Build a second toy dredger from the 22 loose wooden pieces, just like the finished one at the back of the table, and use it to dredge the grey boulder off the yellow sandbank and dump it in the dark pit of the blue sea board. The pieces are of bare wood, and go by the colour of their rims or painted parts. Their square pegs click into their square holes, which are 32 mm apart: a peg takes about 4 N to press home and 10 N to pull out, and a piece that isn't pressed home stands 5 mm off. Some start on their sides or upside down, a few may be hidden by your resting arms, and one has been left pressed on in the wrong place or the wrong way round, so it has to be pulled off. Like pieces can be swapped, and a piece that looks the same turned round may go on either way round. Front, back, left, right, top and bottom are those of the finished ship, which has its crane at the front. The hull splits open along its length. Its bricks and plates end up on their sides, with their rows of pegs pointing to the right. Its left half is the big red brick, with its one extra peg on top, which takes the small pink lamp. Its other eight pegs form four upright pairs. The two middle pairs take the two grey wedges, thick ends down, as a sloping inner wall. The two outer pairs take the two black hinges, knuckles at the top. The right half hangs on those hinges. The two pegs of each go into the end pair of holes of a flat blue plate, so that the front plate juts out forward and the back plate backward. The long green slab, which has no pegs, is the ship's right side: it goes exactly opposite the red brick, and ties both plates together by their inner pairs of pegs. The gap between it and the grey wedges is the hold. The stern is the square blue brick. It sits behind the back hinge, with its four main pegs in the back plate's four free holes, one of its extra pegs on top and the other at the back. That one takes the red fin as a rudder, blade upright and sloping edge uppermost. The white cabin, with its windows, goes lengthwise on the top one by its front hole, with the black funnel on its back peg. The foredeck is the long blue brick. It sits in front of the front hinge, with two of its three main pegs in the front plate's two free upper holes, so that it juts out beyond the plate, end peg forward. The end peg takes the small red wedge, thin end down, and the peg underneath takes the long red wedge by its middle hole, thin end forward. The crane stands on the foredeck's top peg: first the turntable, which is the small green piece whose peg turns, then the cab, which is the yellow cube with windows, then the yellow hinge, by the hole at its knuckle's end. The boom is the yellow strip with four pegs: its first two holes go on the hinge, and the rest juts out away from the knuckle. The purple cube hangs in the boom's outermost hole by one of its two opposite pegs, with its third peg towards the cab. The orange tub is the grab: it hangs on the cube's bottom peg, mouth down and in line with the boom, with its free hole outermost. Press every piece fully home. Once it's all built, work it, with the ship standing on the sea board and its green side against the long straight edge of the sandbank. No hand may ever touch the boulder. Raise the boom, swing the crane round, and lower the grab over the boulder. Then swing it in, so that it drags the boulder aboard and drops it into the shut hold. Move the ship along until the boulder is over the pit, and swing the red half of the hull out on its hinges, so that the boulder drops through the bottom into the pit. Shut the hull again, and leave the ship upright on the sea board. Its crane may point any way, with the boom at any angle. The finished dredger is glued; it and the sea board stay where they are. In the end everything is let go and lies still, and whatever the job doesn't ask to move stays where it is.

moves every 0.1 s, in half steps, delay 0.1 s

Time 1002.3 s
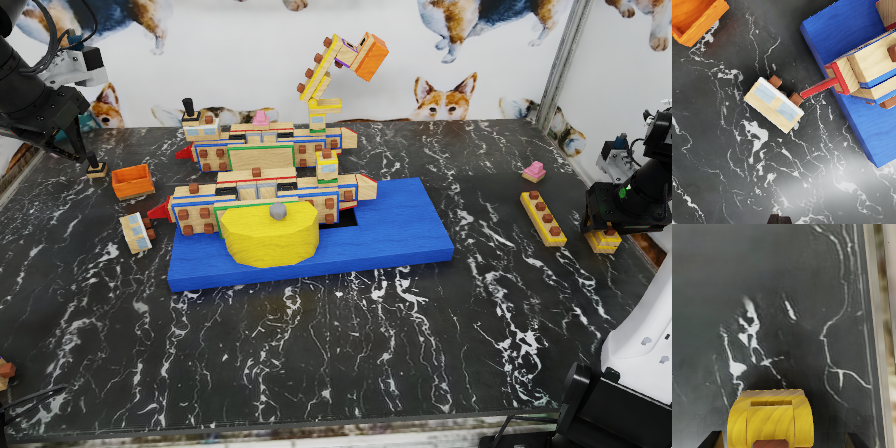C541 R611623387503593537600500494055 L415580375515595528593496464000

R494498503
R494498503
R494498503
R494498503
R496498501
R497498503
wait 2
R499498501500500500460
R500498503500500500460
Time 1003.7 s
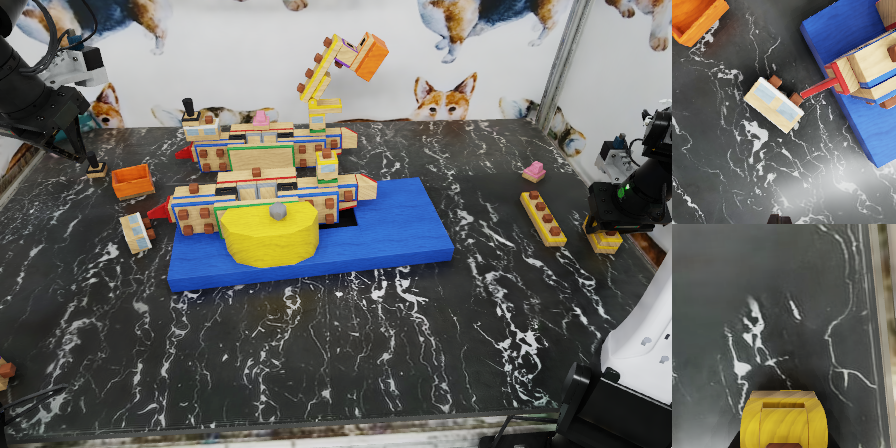C541 R610623387502593537600500494032 L415580375515595528593496464000

hold
hold
hold
hold
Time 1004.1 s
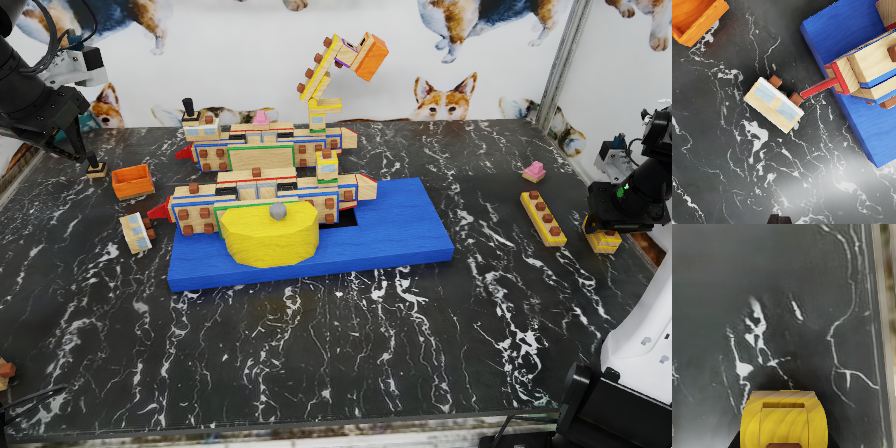C541 R610623387502593537600500494032 L415580375515595528593496464000

R501486501
R501474501
R501456501
R500440500
R469424520501498499490
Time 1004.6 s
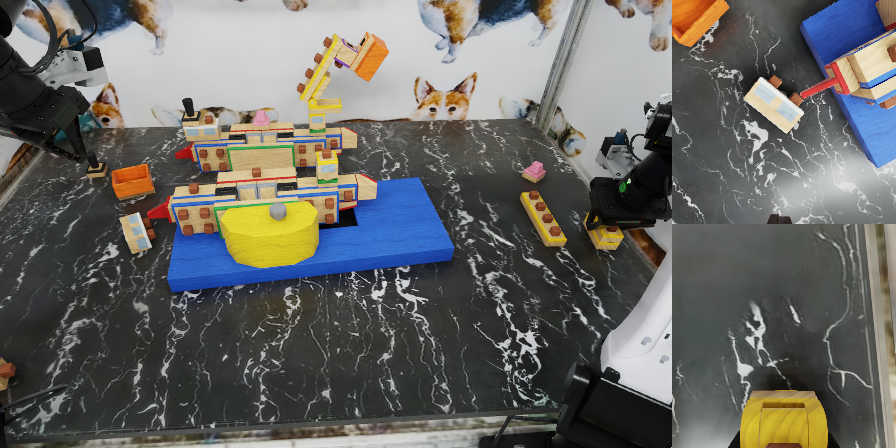C541 R610621388502593536600501493032 L415580375515595528593496464000

R438412541501496499490
R420416548501494499490
R423430540499498499490
R434446522496502499490
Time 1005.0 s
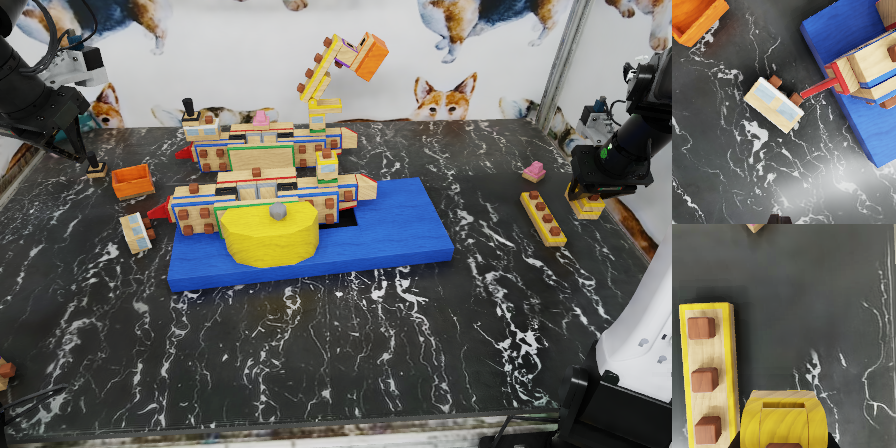C541 R598610397498593537600502500032 L415580375515595528593496464000

R438452515494504497490
R437454517496504496490
R432458518496504496490
R432462515496504496490
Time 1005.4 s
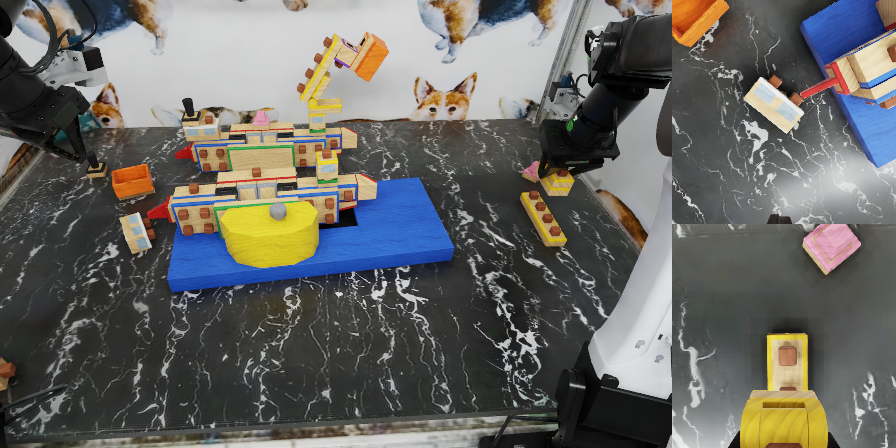C541 R586603402498593536600502502032 L415580375515595528593496464000

R435466512496504496490
R435472510496504496490
R434476505496504496490
R434476503496504496490
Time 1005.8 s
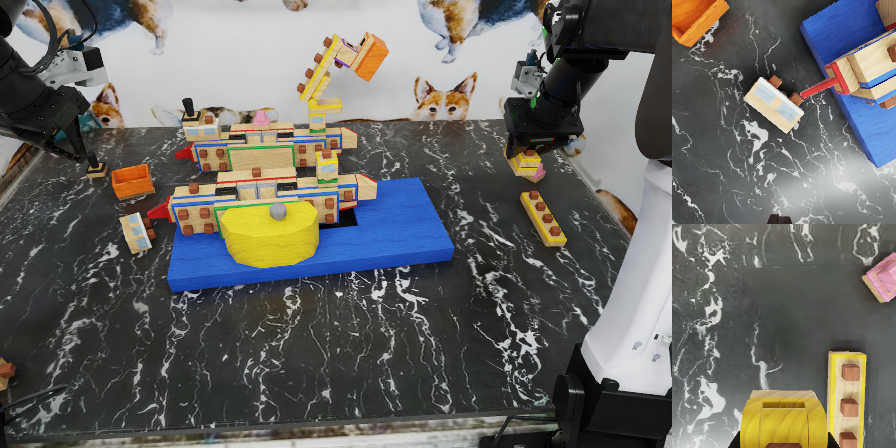C541 R572597405496593535600502505032 L415580375515595528593496464000

R434474503496504496490
R434474500497504494490
R433474497497506494490
R433476494497506494490
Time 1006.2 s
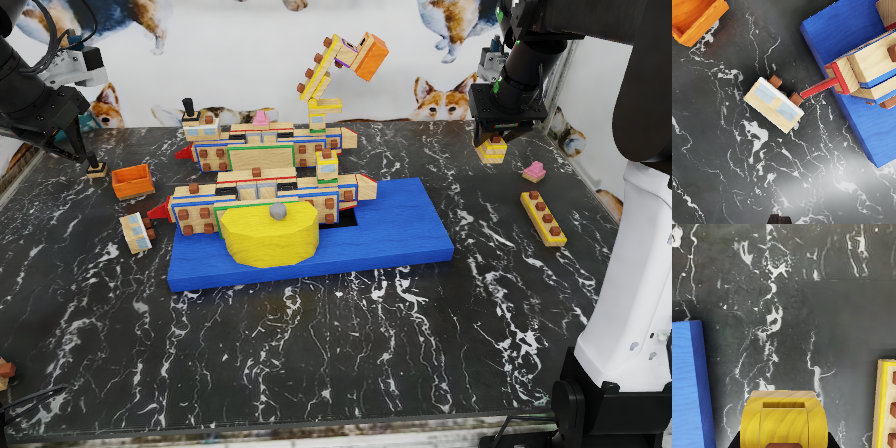C541 R557592406495594535600502507032 L415580375515595528593496464000

R435476493497506494490
R435476490498504493490
R436476486498504493490
R463484489498506493490
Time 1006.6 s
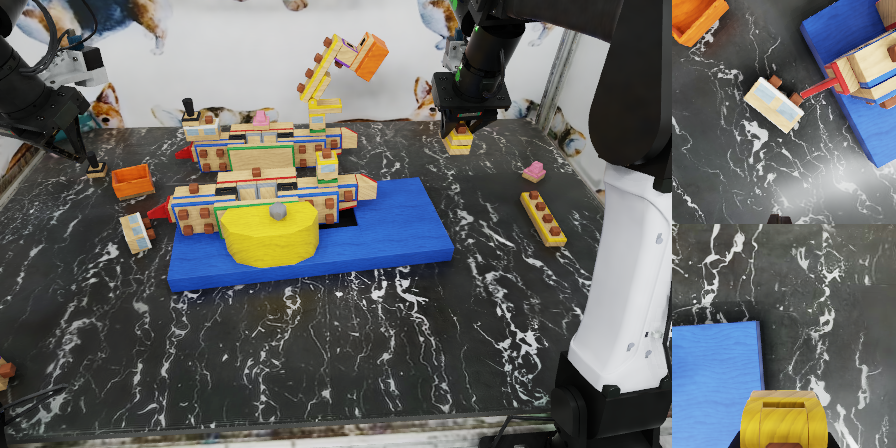C541 R541588405495594534599502510032 L415580375515595528593496464000

R464486488500506494490
R460486484500506494490
R445480483501504493490
R429476479503502494490
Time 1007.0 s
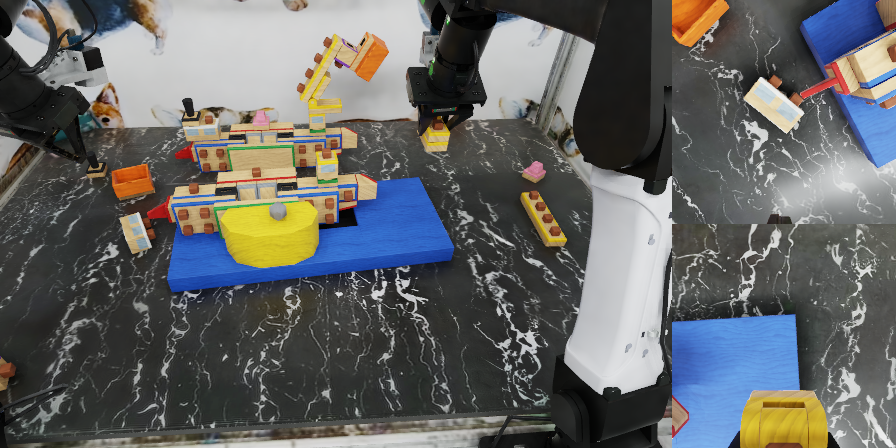C541 R533586403495594533599502510032 L415580375515595528593496464000

R432476476504502496490
R446480476503504494490
R470486482504506493490
R477492486504508493490
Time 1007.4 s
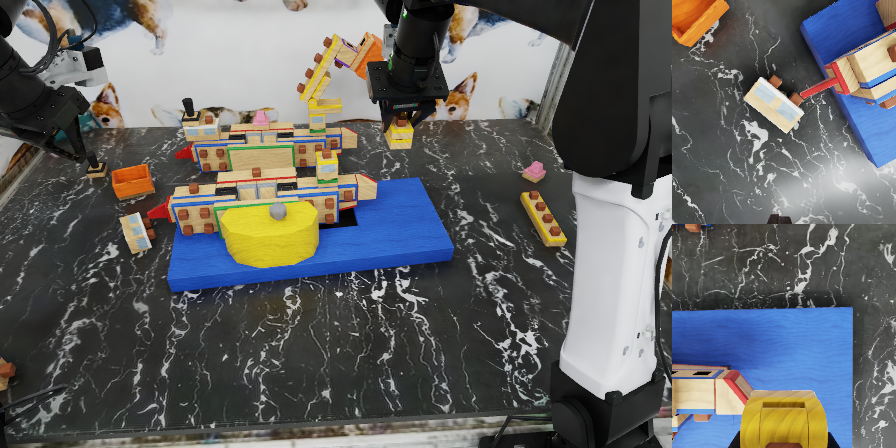C541 R519582398493594534599503514032 L415580375515595528593496464000

R484496488504508493490
R486496489504506493490
R486496492506504494490
R490494496506504494490
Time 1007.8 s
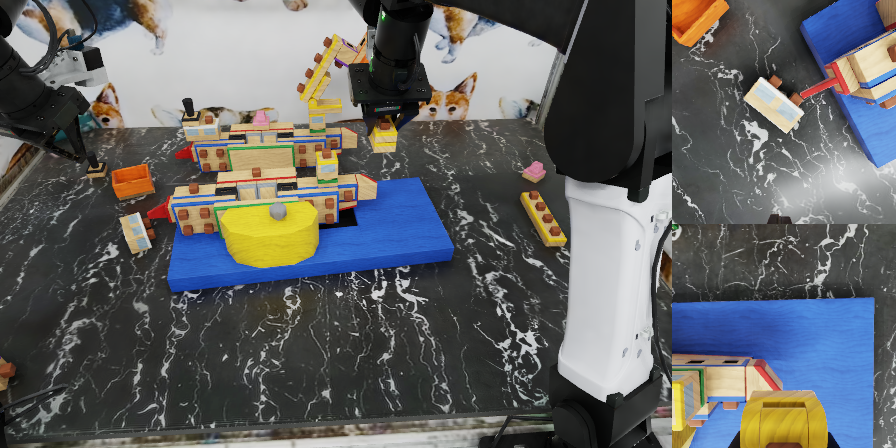C541 R514582395494594534599502513032 L415580375515595528593496464000

R494494500506504494490
R497494500506504494490
R497496500506504494490
R497496500506504494490
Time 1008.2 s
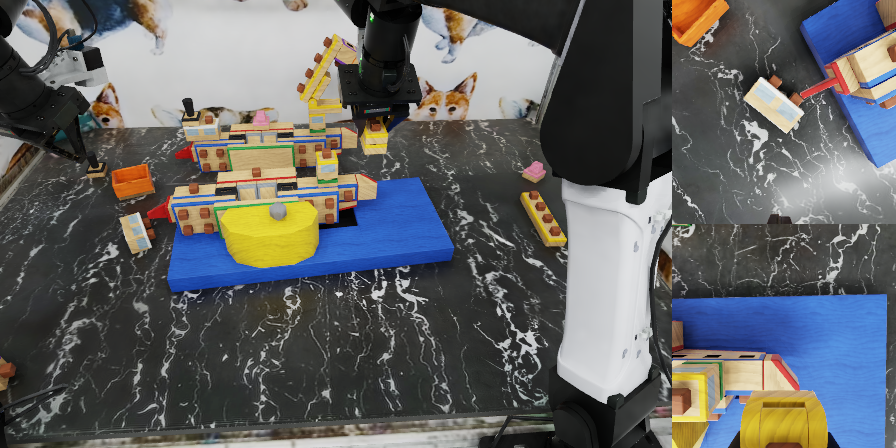C541 R512582394494594534599502513032 L415580375515595528593496464000

R497496500506504494490
R503496503506504494490
R509496506506504494490
R511496508506504494490
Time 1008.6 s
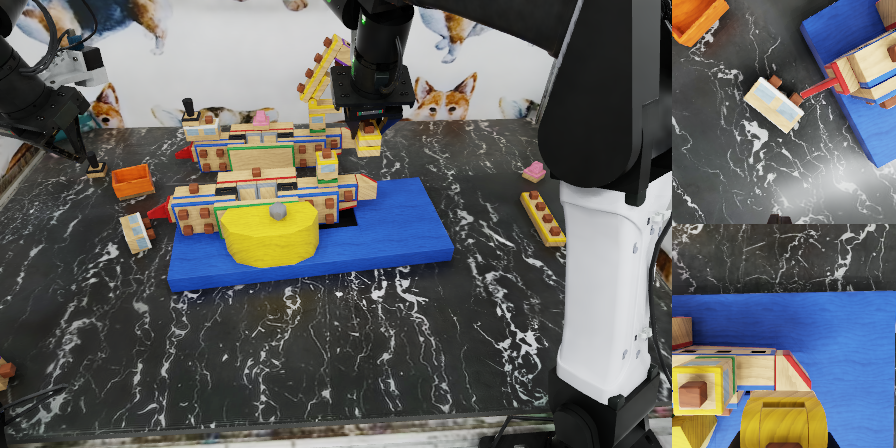C541 R510582393493594534599502513032 L415580375515595528593496464000

R513496510506504494490
R513496510506504494490
R513496510506504494490
R513496510506504494490
R513496510506504494490
R513496510506504494490
R511498508504502496490
